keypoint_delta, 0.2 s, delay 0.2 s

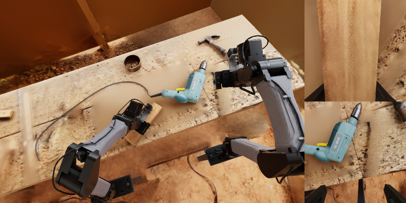R 255 613 341, -9 92 39, 100 7 7, 89. L -137 832 221, 19 96 22, 78 -1 -62, 64. Camera 855, -9 92 39, 99 10 0

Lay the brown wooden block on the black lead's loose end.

R500500500496500499505500500 L472456491464500532525499476
